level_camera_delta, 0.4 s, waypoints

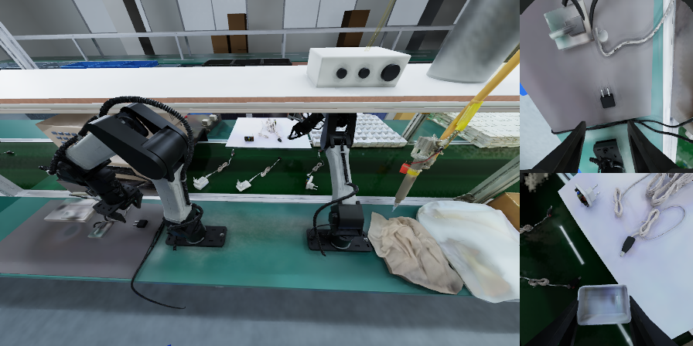R 175 476 790, -59 79 19, 60 26 76, 58. L -456 475 311, -11 99 1, 29 2 96, 56. Camera 559, -1 69 73, 100 2 0

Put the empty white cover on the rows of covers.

R637492577517562490496 L500500500500500500500
